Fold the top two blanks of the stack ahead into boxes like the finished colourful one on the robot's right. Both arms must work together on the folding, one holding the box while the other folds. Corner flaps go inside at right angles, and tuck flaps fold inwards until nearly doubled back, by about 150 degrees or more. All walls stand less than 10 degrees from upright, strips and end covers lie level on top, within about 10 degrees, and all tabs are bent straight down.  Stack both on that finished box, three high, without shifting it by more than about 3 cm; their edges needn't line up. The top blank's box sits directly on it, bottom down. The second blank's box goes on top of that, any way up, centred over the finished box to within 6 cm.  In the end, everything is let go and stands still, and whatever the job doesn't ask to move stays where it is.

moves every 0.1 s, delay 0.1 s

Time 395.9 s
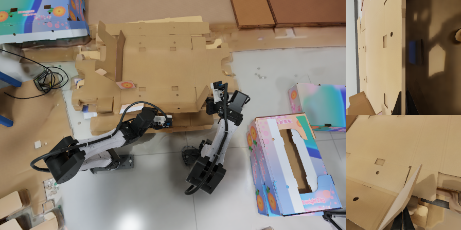C569 R546715352460560569591519535000 L489729345539553575501581442003

R477484510500507500500
R478490507499508501500
R474495505500509500500
R478498503500508500500
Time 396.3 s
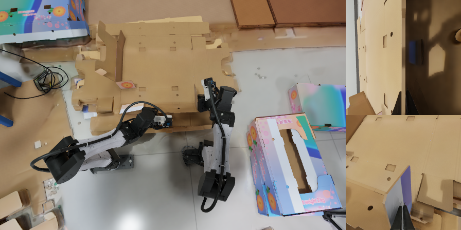C569 R535711353460560569591519537000 L489729345539553575501581442003

R480509497498509501500
R480515494499510500500
R483516495499509500500
R489519493499510500500
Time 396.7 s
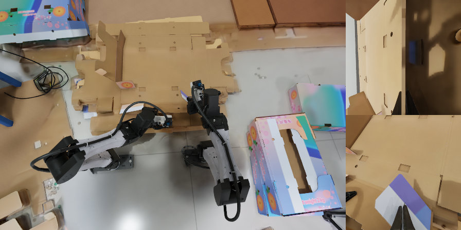C569 R524714350459560568590519538000 L489729345539553575501581442003

R490522491500510500500
R493520491501509500500
R500510498501509500500
R506501504502509500500
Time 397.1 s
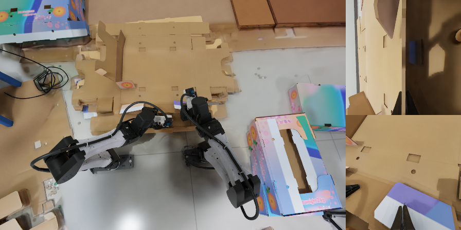C569 R518720345460561568591519536000 L489729345539554575502581441003

R509489511501506500500
R511476517501505500500
R509471518501503500500
R515471520503501505514
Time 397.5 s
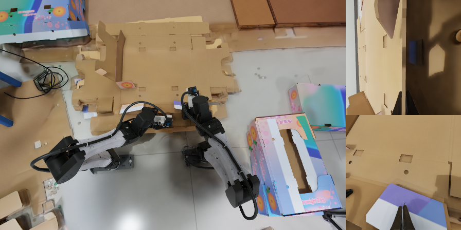C569 R522719348465563569594519529000 L489729345539554575502581441003

R525481519502500510508
R530487518501499512500
R526486517502495514500
R524482518504493515506
